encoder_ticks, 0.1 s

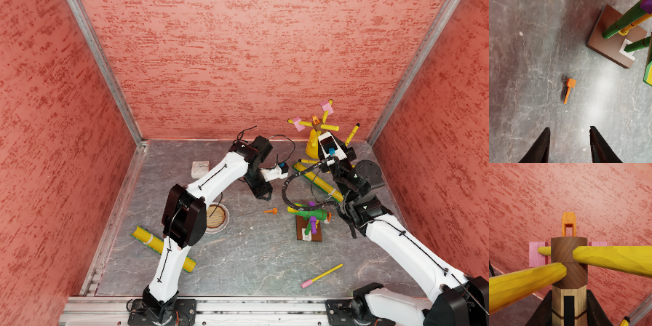R joints 19 68 49 28 5 -33, 395 -182 378, 96 25 15, 13 -83 54, 28. L joints -36 126 117 -68 19 28, 353 -21 132, -2 -38 -92, -92 -36 17, 39. Camera -116 61 883, 63 -1 -77, 0 -100 1
2263,2821,2606,2367,2101,1678,28,1634,3477,3385,1269,2264,2368,39

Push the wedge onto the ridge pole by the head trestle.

2263,2823,2606,2364,2103,1676,0,1604,3518,3383,1302,2217,2439,39
